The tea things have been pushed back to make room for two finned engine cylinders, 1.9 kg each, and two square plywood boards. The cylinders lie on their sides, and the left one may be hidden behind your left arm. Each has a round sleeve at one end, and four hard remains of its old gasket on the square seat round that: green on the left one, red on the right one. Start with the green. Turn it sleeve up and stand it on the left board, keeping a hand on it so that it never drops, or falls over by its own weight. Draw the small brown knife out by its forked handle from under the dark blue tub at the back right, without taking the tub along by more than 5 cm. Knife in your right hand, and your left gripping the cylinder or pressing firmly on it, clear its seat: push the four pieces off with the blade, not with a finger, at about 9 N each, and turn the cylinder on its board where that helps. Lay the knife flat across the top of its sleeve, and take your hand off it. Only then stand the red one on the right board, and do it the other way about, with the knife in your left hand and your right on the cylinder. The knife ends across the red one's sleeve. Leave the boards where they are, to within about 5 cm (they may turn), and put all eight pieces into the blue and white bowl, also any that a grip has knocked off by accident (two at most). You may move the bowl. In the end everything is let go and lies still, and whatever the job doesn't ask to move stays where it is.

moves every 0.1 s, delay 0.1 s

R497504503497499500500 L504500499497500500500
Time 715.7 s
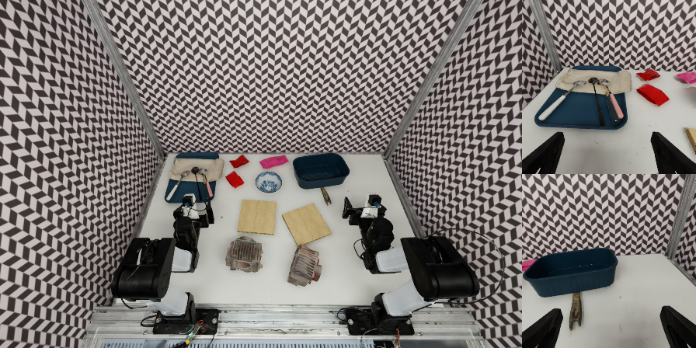C551 R593692375501508600600501499092 L437697374495522598600498505092

R493508506495498499500 L509501497494501500500
R484520514486495498500 L520500494486502499500
R475530520479492497500 L530499492478502499500
R466544525470489496500 L539502487467503500500
R463556525462487495500 L541511480457502502500
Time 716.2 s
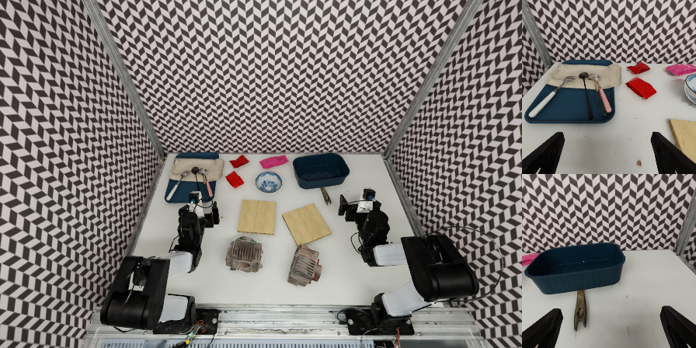C551 R589694381497517598600500503092 L445694373501531595600498500092

R464565521459487494460 L540524470447501505500
R467567515459488495460 L537532462441500507500
R476560505467491496474 L534532455440500510500
R484550499475493497494 L532529451440499511500
R492534493484496497500 L530524446441499512492
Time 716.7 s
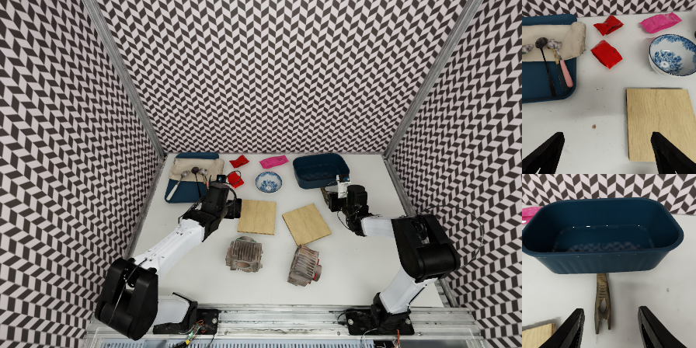C551 R576710393486552584599500516048 L467692371506575566600500491092

R495520493490497498500 L529517445443499512492
R496509495494498499500 L530512443444498512500
R496505498497498499500 L530508441444498512500
R496503499498498500500 L525509441448497512500
R496502500 L518509442452497512500
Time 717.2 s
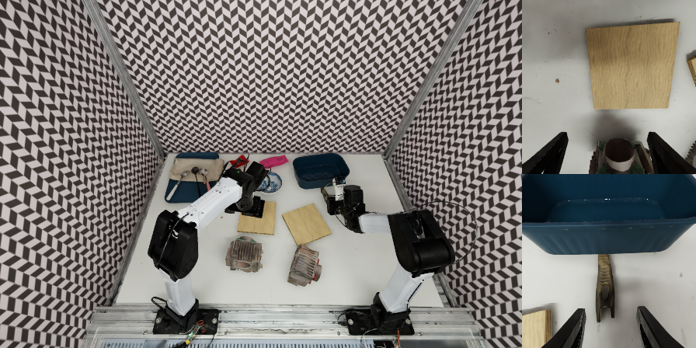C551 R576716391486561578598501518047 L484696362498599515599504486084

R496502500 L504509449464497511500
R497502500 L496507458473497509500
R498503499 L491501468483497507500
R500503499 L493498479489498505500
R501502499 L495498485492498504500
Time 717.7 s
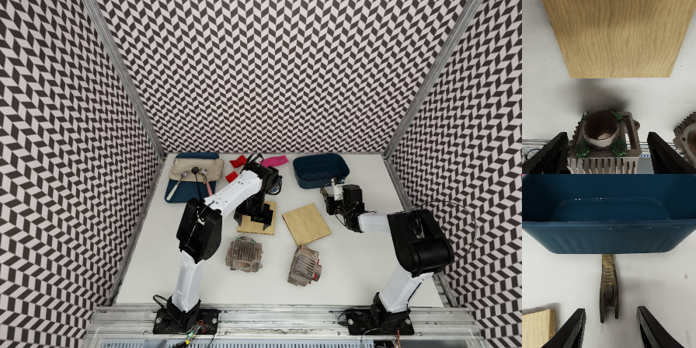C551 R575716391484561577598501519047 L490701351489597478599507484084

L495498487493498504500
L496498488494498504500
L496498489494499504500
L496498491495499503500
L498499494497499502500
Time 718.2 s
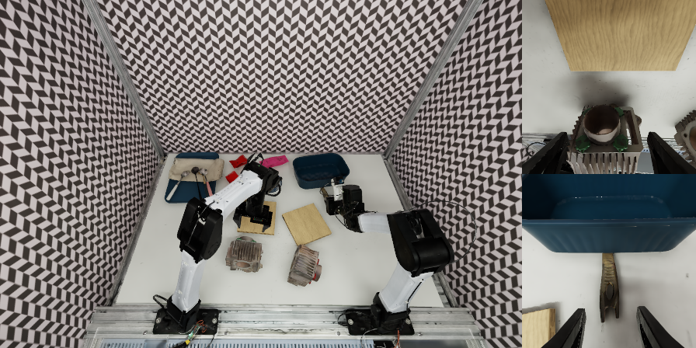C551 R575716391484562577598501519047 L489701349488596474599509485084

L498499496
L499499498
hold
hold
hold
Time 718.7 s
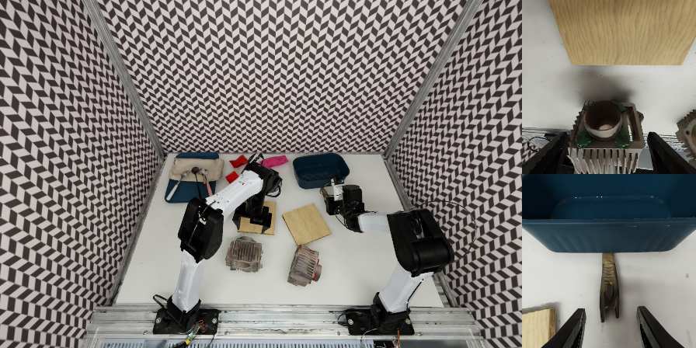C551 R575716391484562577598501519047 L489701347486595472598510486084

R499504504 L498504498499500500500
R498508508 L496508496498500500500
R497514512 L493514493495499501500
R496514516 L491519491494499501500
R496509517503499500500 L492520493495499500500
R496505515504500500500 L494521494495499500500
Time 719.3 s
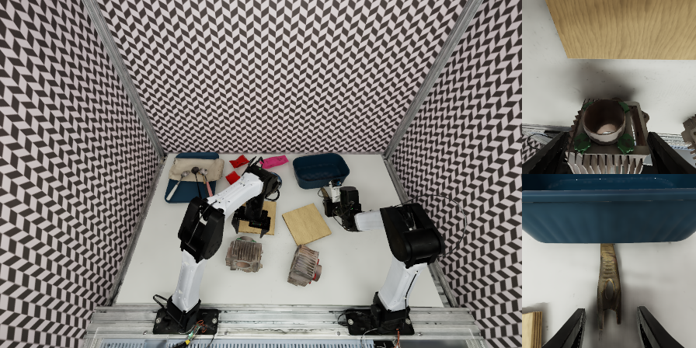C551 R574724392484565575598501519047 L487704344484593466598511486084

R496502513505500501500 L495520496496499499500
R497506510503500500500 L495520497495499499500
R497510507 L495521497495499499482
R498513504 L495520497495499499482
R499513500 L495518498496499499490
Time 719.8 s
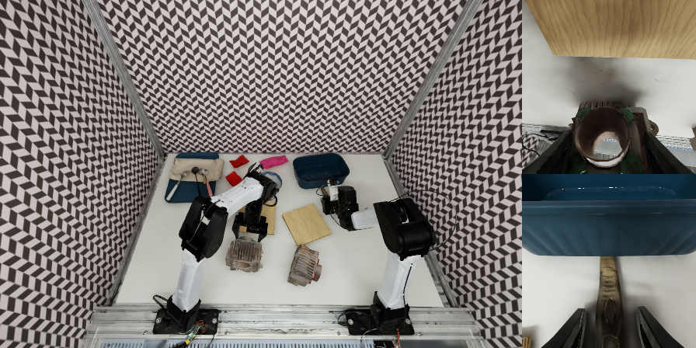C551 R574725397484560578598501520047 L486710341484590460598512487071

R499513497497500499500 L496515498496500499500
R500513495496500499462 L496511499
R500513494495500499462 L496508499
R501513493495500499481 L496506500
R501514493495500499487 L496506500
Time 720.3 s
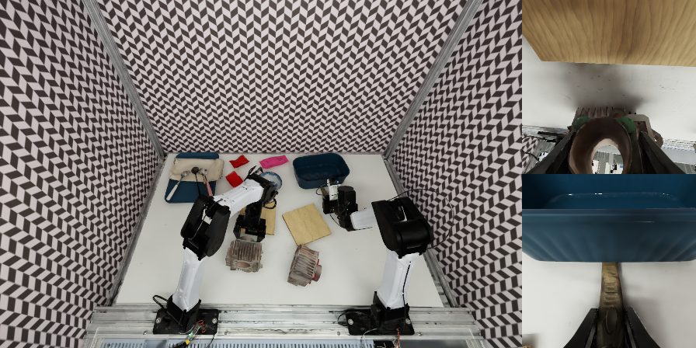C551 R573725399482558580598501521023 L486713340484589458598511487066

R501514493495500499487 L496506500
R501513493495500499487 L497505500
R501507495495500499490 L498503500
R500500498495500499490
R500501498495500499490
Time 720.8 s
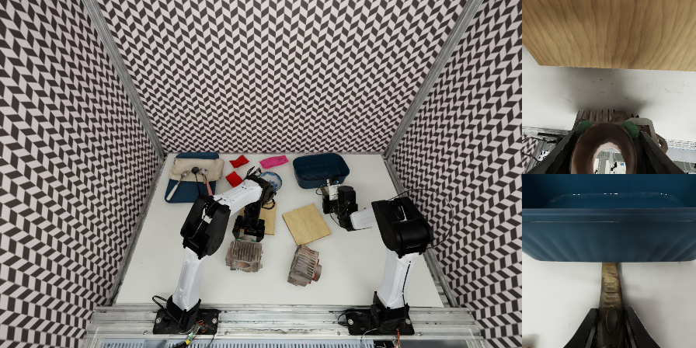C551 R573725399482558580598501521023 L485714340485589456599510486066

R500501496495500499490
R501502495496500499490
R501501495497500499490
R501500496
R501500496
R500500496
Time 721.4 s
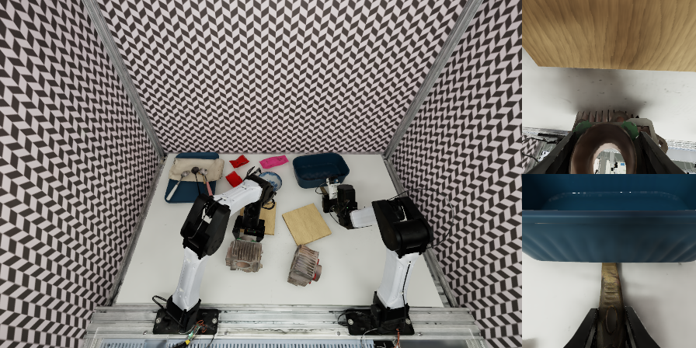C551 R573725399483559579598501521023 L485715340485589456599510486066

R500501496
R501501496
R501501497
R500501497
R500501498
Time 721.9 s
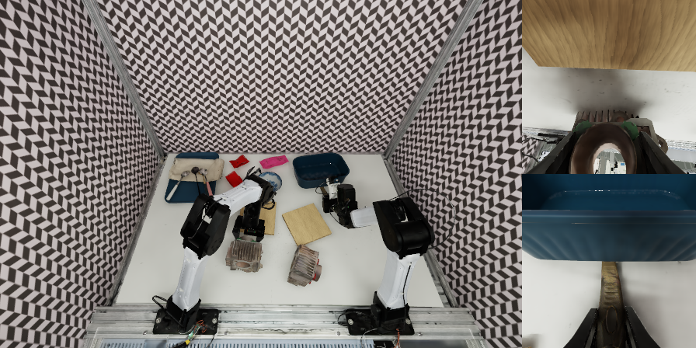C551 R573724399483560578598501521023 L485715340485589456599510486066

R500501498
hold
hold
hold
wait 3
L500500500501500500476
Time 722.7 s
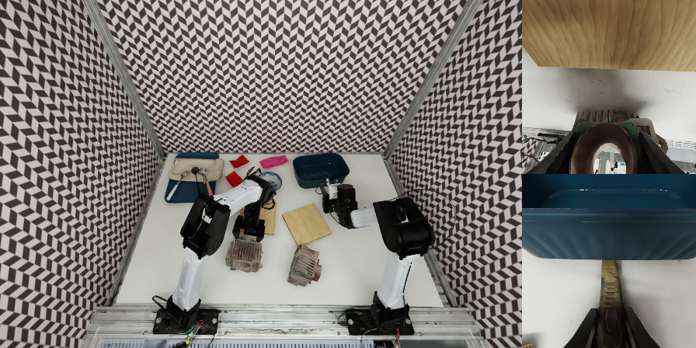C551 R573724398483561578598501521023 L485715340485589456599510486066

L500500500501500500476
L500499500500500500487
L500499500500500500488
L500499500500500500488
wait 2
L500496497
L499492495501499500490
L497482489502499500490
L496472483504499500490
L495464479506498499490
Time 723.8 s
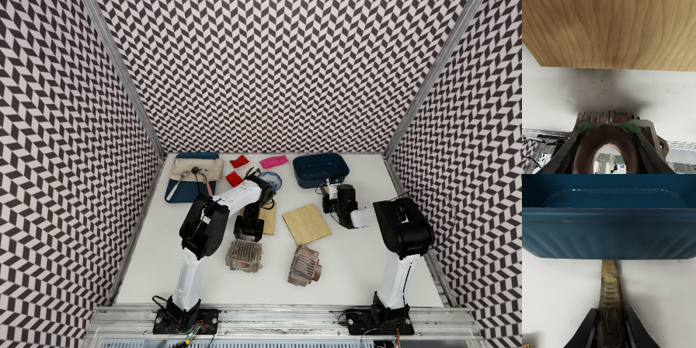C551 R573724398483561578598501521023 L485714340486590459599510487055

L494456475508498499490
L495451470510497498490
L495447465512496497490
L495448460510494495490
L495452458509494494490
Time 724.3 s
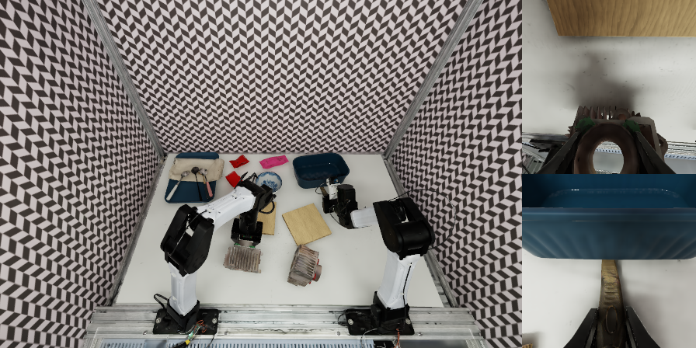C551 R573724398483561578598501521023 L484707335490596475599508490055

L496457465506494493490
L497460472504495493490
L499454482506495493490
L501446488509496492490
L503439495512494491490
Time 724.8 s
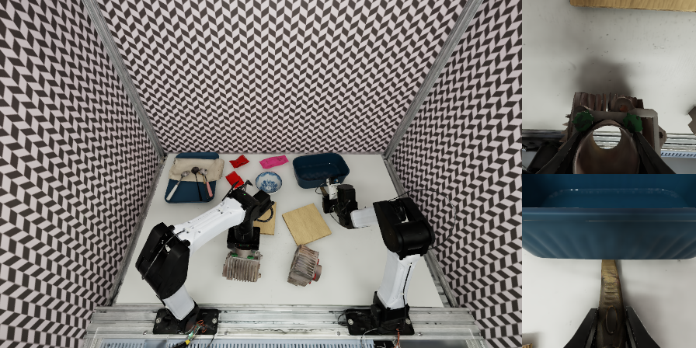C551 R573724398483561578598501521023 L484701329496599486600504496054

L504435503514492490490
L506439518514487490490
L509444532515484490490
L511450544513480490490
L512457553510478492490
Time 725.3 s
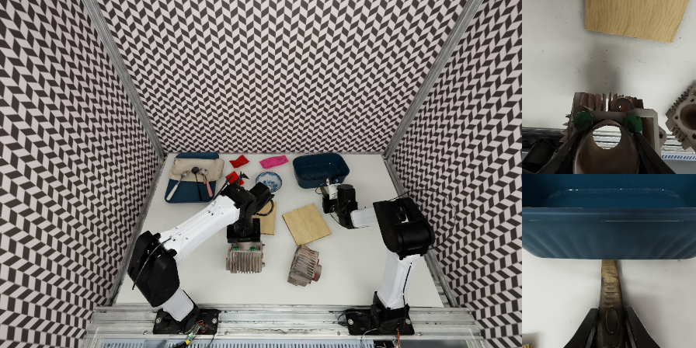C551 R573724398483561578598501521023 L485690334501600497600499507055

L513462559509476492490
L514463560509477492490
L514459558509477491490
L514455556509477491490
L513453553510478490490
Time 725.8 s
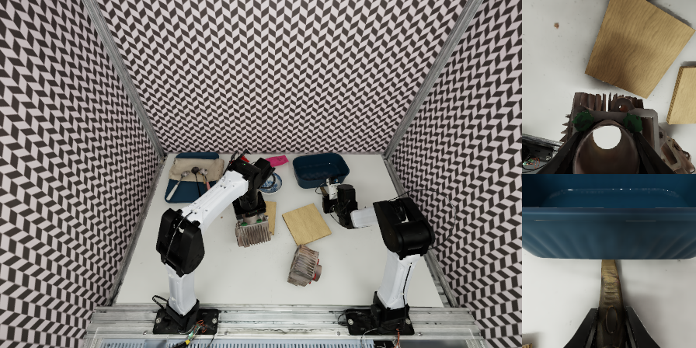C551 R573724398483561578598501521023 L489690358500600500594500535055

L512453550510478490490
L510453542511481489490
L509452535513483488490
L506457522511488490490
L505461513509491491490
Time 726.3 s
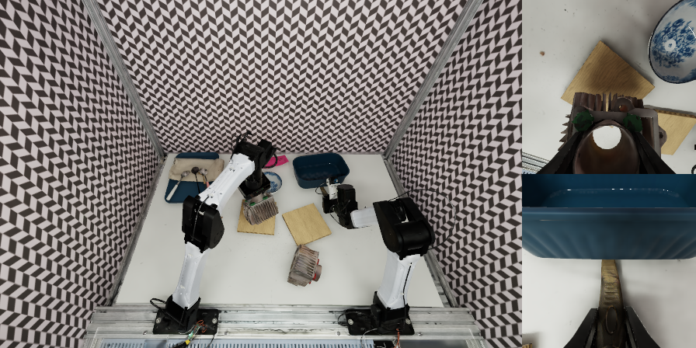C551 R573724398483561578598501521023 L492691378502600505583495556055

L505467505507494493490
L506471503506496493490
L507472503507498493490
L507474505508498492490
L507476504508499492490
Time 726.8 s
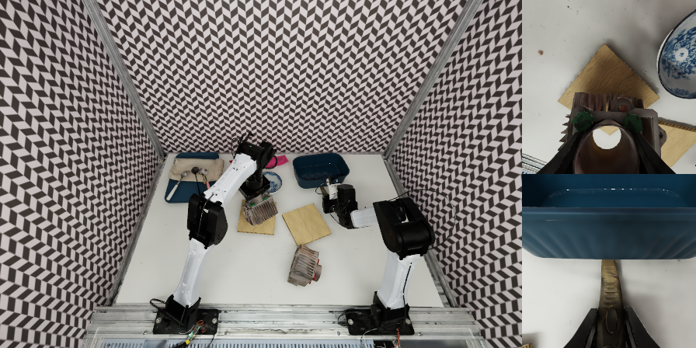C551 R573724398483561578598501521023 L492696379500600500580500560055

L507477504507499493490
L506479504506499494490
L506486503505499495490
L506492502503499495506
L506498501502499496500
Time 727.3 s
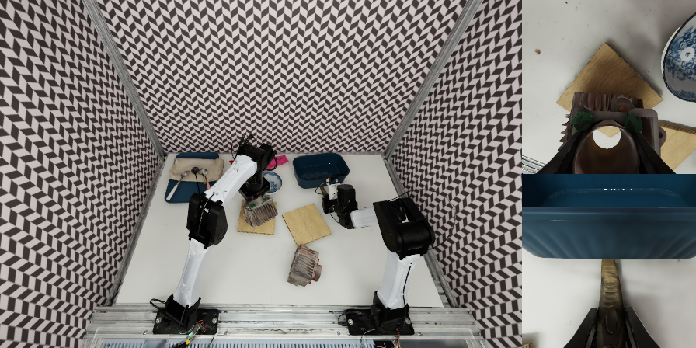C551 R573724398483561578598501521023 L492698378500600500580500560055

L507503499501499497500
L504508499501499499500
L503511499501498500500
L504515498500498501500
L506515496
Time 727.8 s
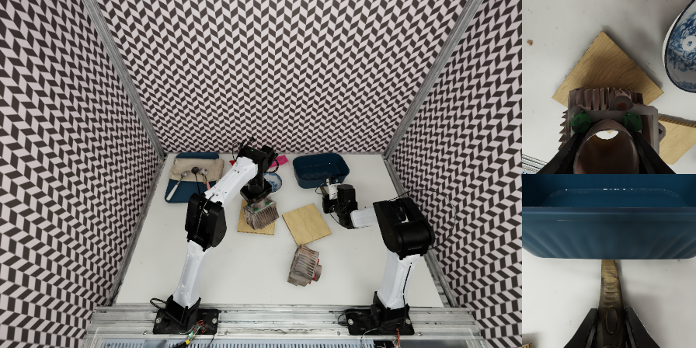C551 R573724398483561578598501521023 L494699376502600499580499560055

L507515494
L504514497498498500508
L501513501
L496508510502497502500
L494505517505497503500
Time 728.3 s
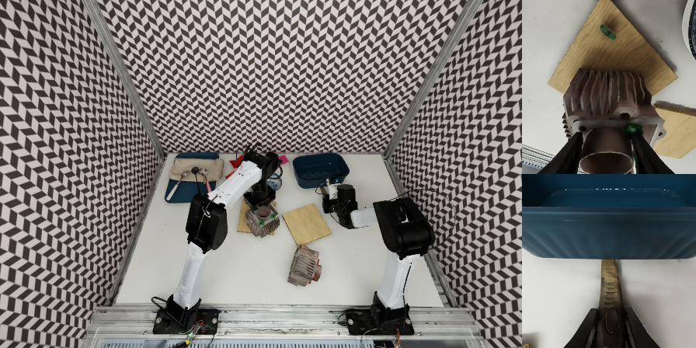C551 R573724398483561578598501521023 L497701370504600493581501559053

L496505513504498502500
L500504510503498502500
L501504509503499501530
L500504507502499501530
L500503503501499501516
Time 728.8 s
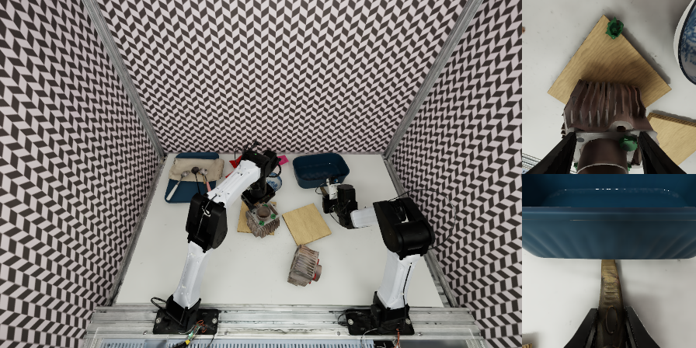C551 R573724398483561578598501521023 L496702374502600497579500561074

hold
L500498500
L500498500
L500495500
L500491500
L499483501
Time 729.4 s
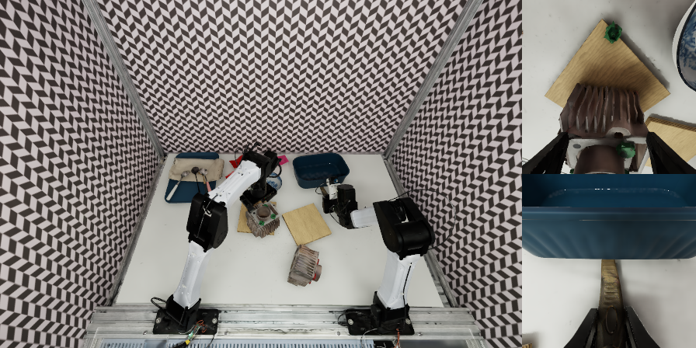C551 R573724398483561578598501521023 L496702375502600498579500562082

L498477499
L497480496
L495485493496501501500
L494493491495501502500
L495499491495501502500
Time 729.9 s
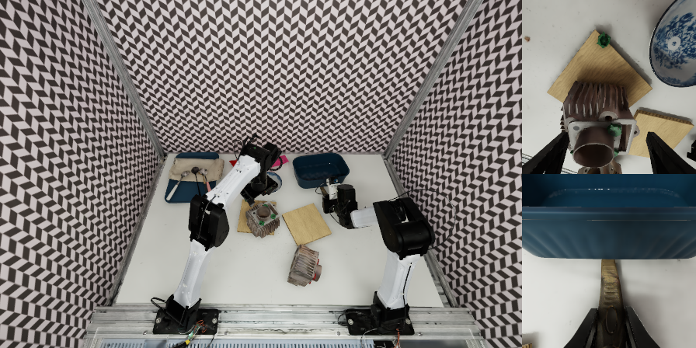C551 R573724398483561578598501521023 L497695377503600501579497562082

L496501492496501501500
L497500493497501501500
L497500494497501500500
L497500494497501500500
L498500494
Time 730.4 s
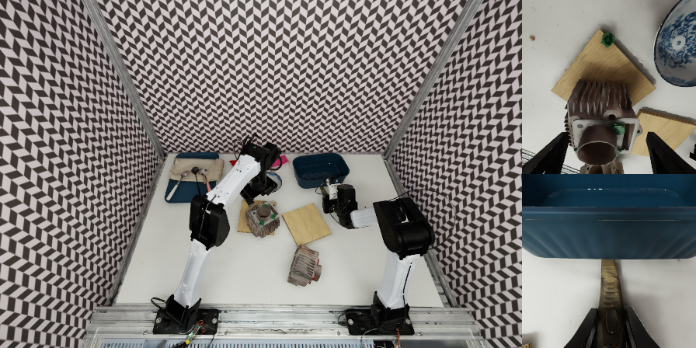C551 R573724398483561578598501521023 L496695376502600500578499562082

L499500495
L500500496
L501499497
L501499498
L501498499
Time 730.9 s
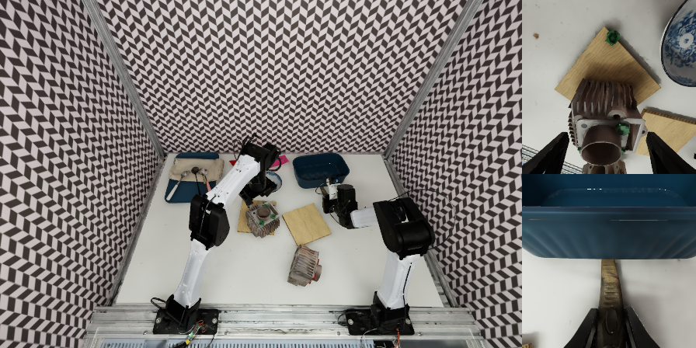C551 R573724398483561578598501521023 L495695375501600497579501562082

L501498500
L501497501
L501497501
L501497501
L500497501
L500497501
L500497501
L500497501
L500497501
L500497501
L500497501
L500497501
L500497501
L504498493501501500500
L508498486
L514500475501503500500
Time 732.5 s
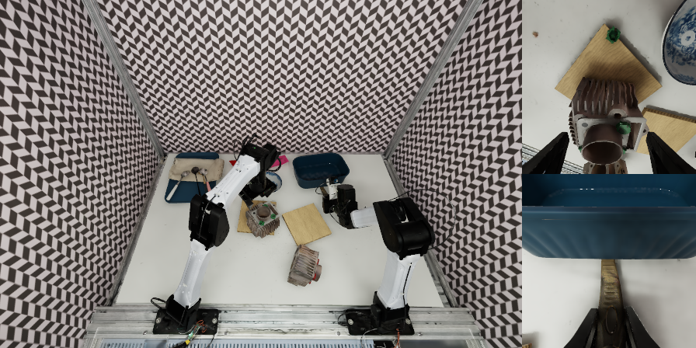C551 R573724398483561578598501521023 L495695374502600497579501561082

L520503469501504500500
L520513475501504500500
L515520487
L508525498501499500482
L505526502501498500482
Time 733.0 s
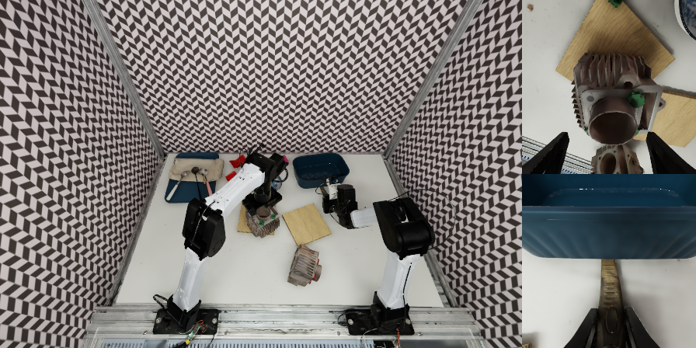C551 R573724398483561578598501521023 L499695364502600496583501556082

L505518503501498500491
L504511502
L504507502
L503507500
L502507500
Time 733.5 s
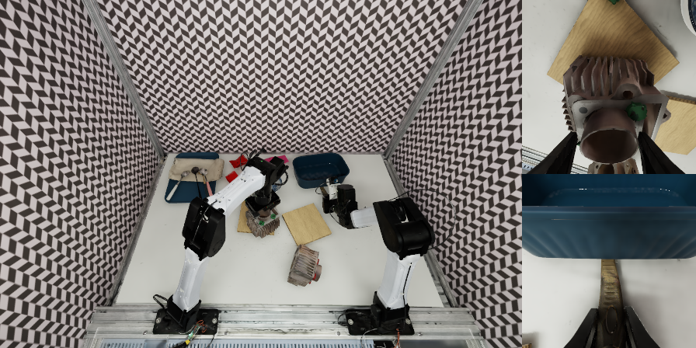C551 R573724398483561578598501521023 L500700365502600497582500557065

L502506499
L501506499
L500506498
L499505499
L500504499
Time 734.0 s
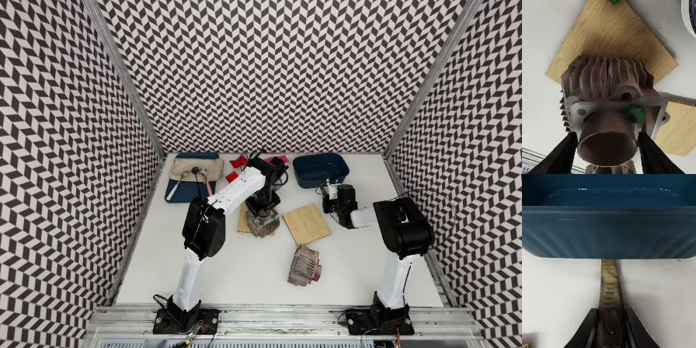C551 R573724398483561578598501521023 L500701365502600497581500558065

L500502500
hold
hold
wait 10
L500501500500500500477
L500501500500500500477
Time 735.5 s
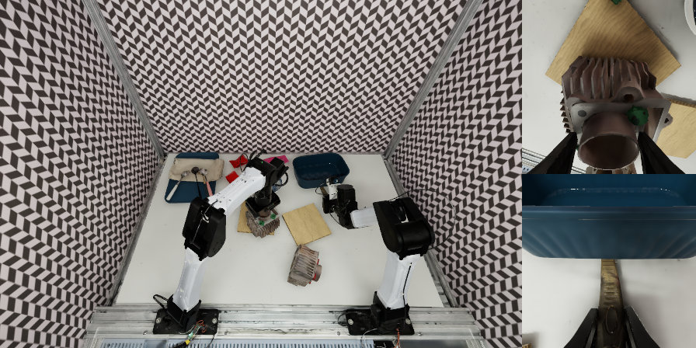C551 R573725398483561578598500521023 L500701365502600497581500558065

L499501500500500500487
L499501500500500500488
L499501500500500500488
L499501500
L499501500
L500496501501500499490
L501491502502500499490
L502482504504500497490
L503473505507500495490
R500498500497500500490 L504464507509500493490
R500495500494500499490 L505455508511500492490
R500492499491500498490 L503446510512500492490
R501489497488500498490 L501436511512500492490
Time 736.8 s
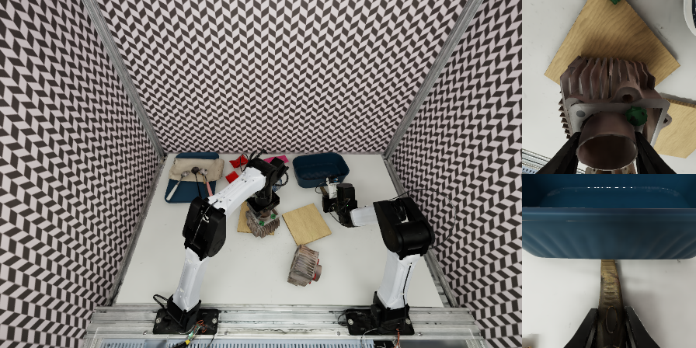C551 R573724399484563576598501520023 L500701365502600498581500558055

R504490483490500498490 L496431519512499492490
R506491471493500498490 L491427527513499492490
R510492451496500499490 L487432533514499491490
R512490440 L482439537515498491490
R511476442 L485453528513499493490
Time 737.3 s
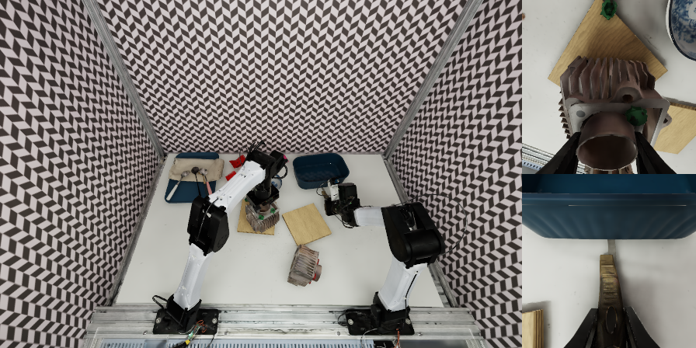C551 R575724389485572568598501520023 L499697370503600497581500558055

R510461452 L490464517511500494490
R502450465505498501490 L497468508510501495490
R495442476508497501490 L503469504509501494490
R477445481509491501490 L505469504508501494490
R461453479507485501490 L505473505508501494490
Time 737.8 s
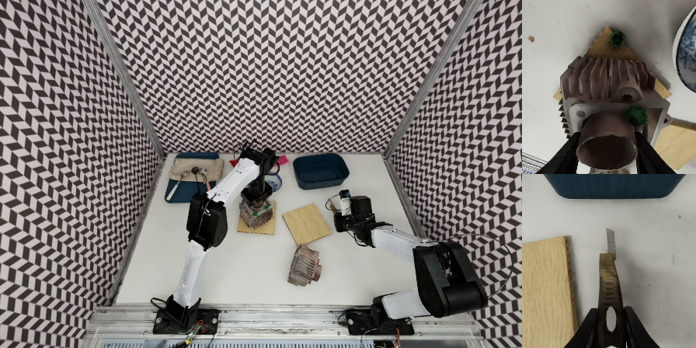C551 R576713368484575565598502522023 L494701375500600496580502560055

R447458478506480501490 L505479504506501495505
R441456481507478501490 L504485503505501496500
R436450486509476503490 L504491502504501497500
R434445489511476504490 L503497500502501497500
R432446488511476505490 L503501500501501498500
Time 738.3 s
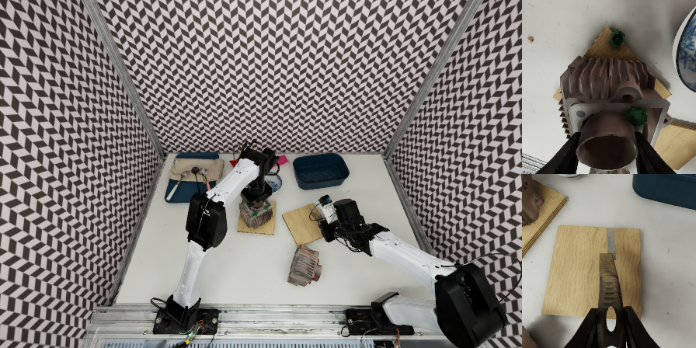C551 R555705356469577555588501548023 L493701375500600497580502560055

R430448486510476506490 L503505500
R433458485508478506490 L504504500500501499507
R435469485506480506490 L503504499
R451481493506487506490 L504503500499501499514
R463485501506492506490 L504504500499501499512
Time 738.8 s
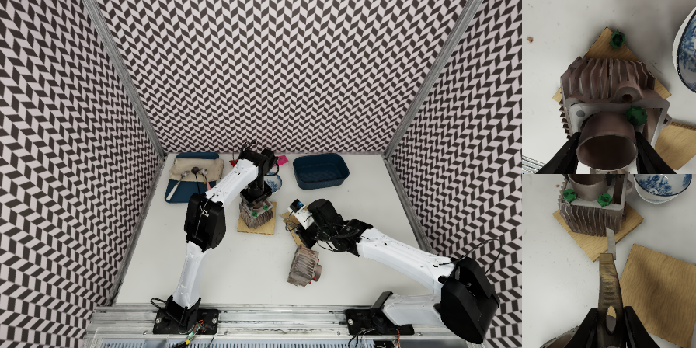C551 R530698347453577543569501573023 L493701375501600498580500560058

R476480509508497508490 L504501500499501499506
R481473514509499510490 L503497500
R482467515511499511490 L503495500
R483466516511499511490 L503494500
R483467515511499511490 L503494500
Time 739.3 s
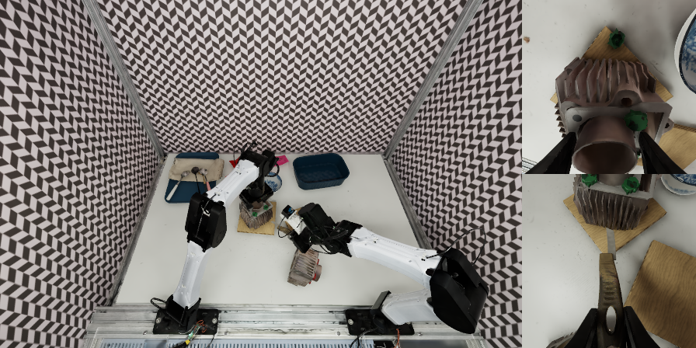C551 R526702344454580538566502576023 L494703375501600497580501560067

R483467515510499511490 L503494500
R485469514510500510490 L503494500
R488475510508499508490 L503494500
R493482506506500506490 L503495500
R496489503503500504490 L502497499
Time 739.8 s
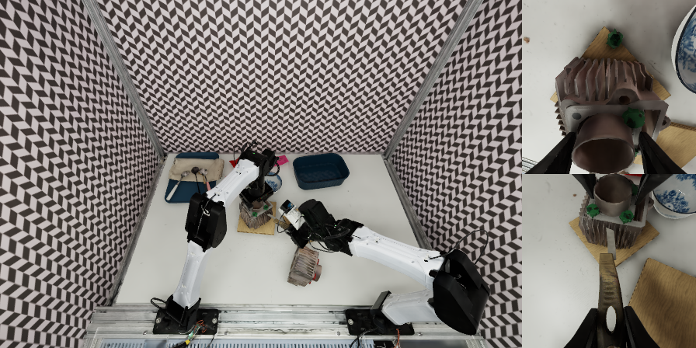C551 R523695348449574543565501576023 L494702375501600498580500560067

R498495501
hold
hold
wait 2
R494503502498502498490
R488505505497504496490
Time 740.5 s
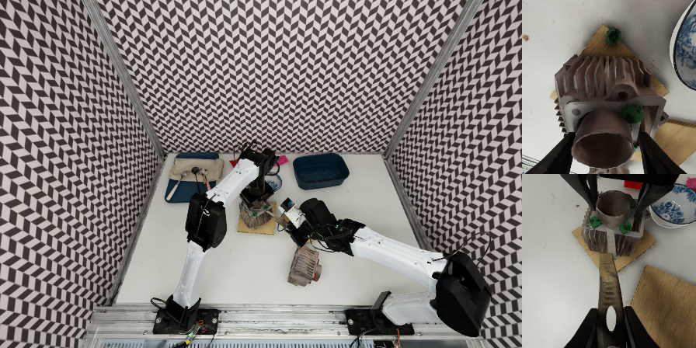C551 R522693348446571545565501576023 L494701375502600497580500560067

R482511508495506494490
R483521509493509491490
R493528506493509490490
R501529504494507492490
R508524502496506493490
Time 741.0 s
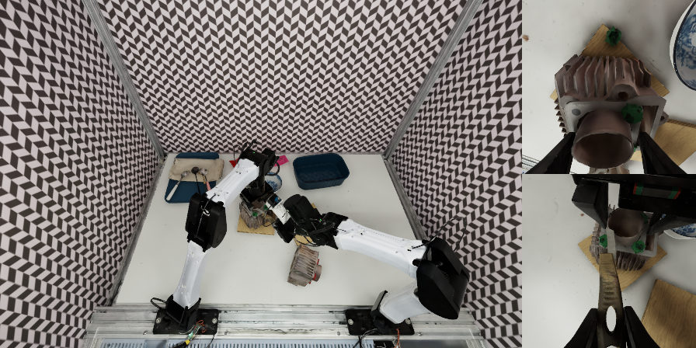C551 R512693351449574544567502575023 L494701375502600497580500560067

R509519502497505494490
R509516501498504495490
R508516501498504495490
R508516501497504495490
R507515500497503495490
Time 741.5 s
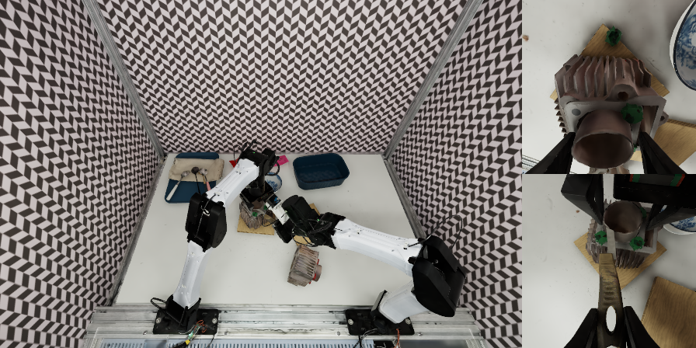C551 R513695351451575545569502573023 L494701375502600497580500560067

R506512499498502496490
R505507498
R503504499
R502503498
R501502498
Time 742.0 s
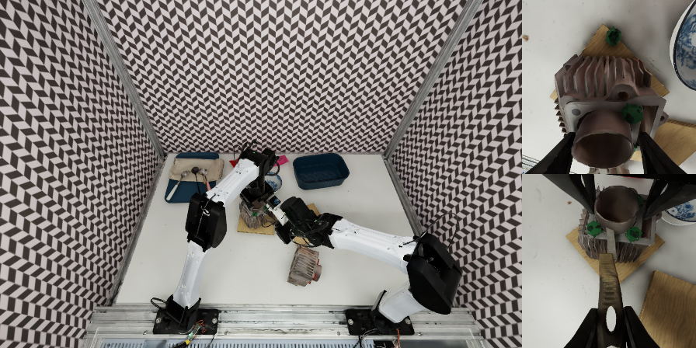C551 R514698352455577545571500571023 L494701375502600497580500560067

hold
hold
hold
hold
hold
R499505501 L500500500500500500475
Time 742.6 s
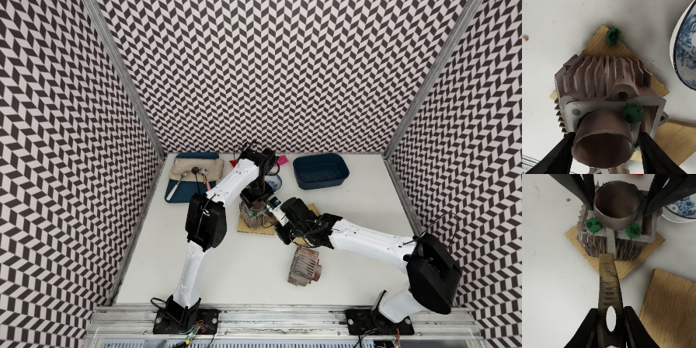C551 R515699351455578544571500571023 L494701375502600497580500560067

R499512502 L500500500500500500475
R497514498499499500490 L501500501501500500487
R494513496498498500490 L502500502501500499487
R488511490496495501490 L502500501501500499487
R483510484495492502490 L502500501
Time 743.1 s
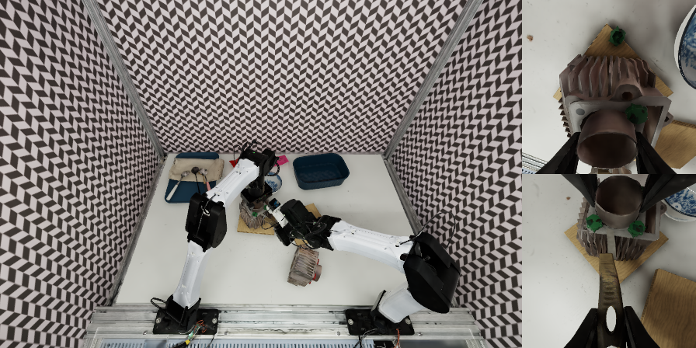C551 R514701351455577545570500571023 L494701374501600496580502559055

R475508472492485504490 L502500501
R466506459489478507490 L502500501
R455502443486469510490 L502500501
R444498427483461514490 L501500501
R441496422482458515490 L501500501
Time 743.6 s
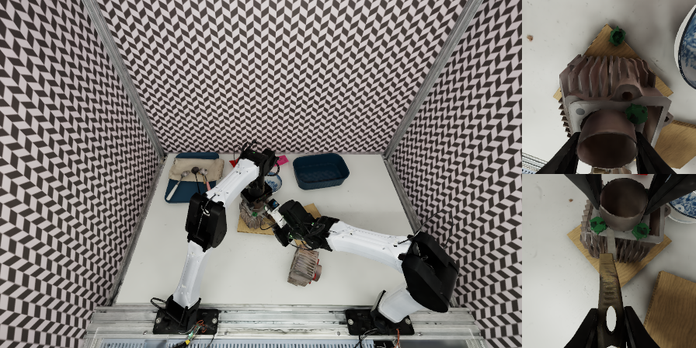C551 R511701349452577542568503573023 L494701374501600496580502559055

R449495427484461514490 L501500501
R481488467492481509490 L502493503503502498490
R498483491497493505490 L503487504504505497490
R514475502502500502490 L504482506506516497490
R527465510505506500490 L505477507507527497490
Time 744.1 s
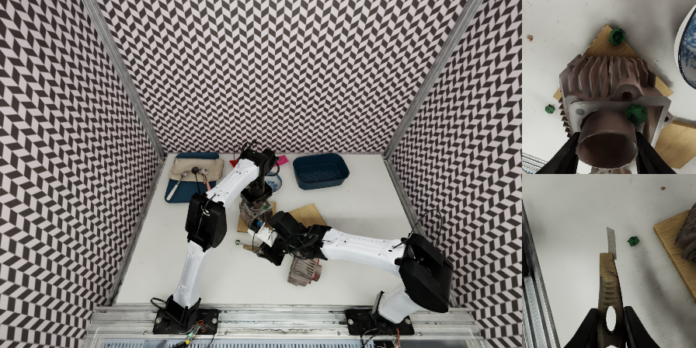C551 R498702329435575511540521589023 L494701374501600496581502559055

R539467523509512498490 L507477507508541497490
R548477533511518494490 L508476507508550497490
R552493538511520491490 L509476506507556498490
R553502538510521489490 L509476506507560499490
R542501530508517491490 L509476506507561499490
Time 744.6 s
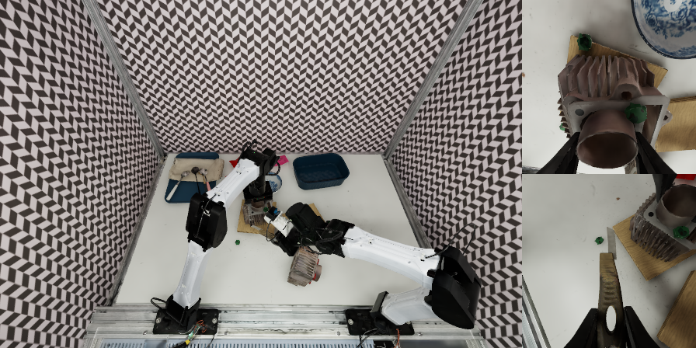C551 R512693338442576530556511582023 L495701375501600497599499517055

R530496523507512494490 L509476505507562499490
R517493514506507497490 L506477503506562500490
R510493509504504499490 L504477502506562500490
R506493505503502500490 L501481502505559501490
R505493504 L499485501504556502490
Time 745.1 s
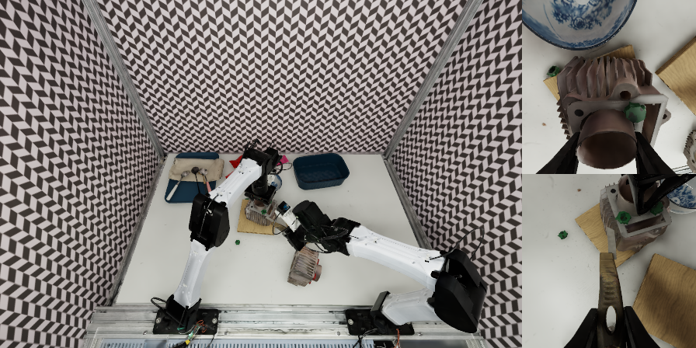C551 R521695344453578541566501575023 L499701376502600498586497450055

R504493504 L497490500502544502490
R504493503 L495496499500533503490
R503494503 L494496499500521504529
R502496502 L493495499500514504529
L493496498500508503519
